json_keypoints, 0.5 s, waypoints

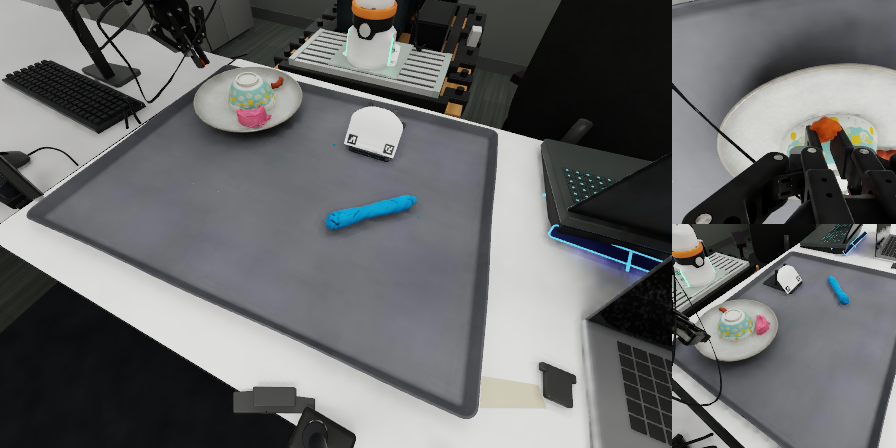R 438 -257 112, 0 39 -92, -99 15 6, 16. Camera 900 302 416, -51 -23 -83, -43 90 2
{"arm": {"points": [437.1, -303.1, 222.6, 455.3, -259.6, 110.8, 419.9, -254.1, 112.9]}}

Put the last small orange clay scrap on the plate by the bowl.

{"arm": {"points": [444.9, -286.4, 183.4, 443.1, -228.1, 78.1, 423.2, -230.5, 79.0]}}
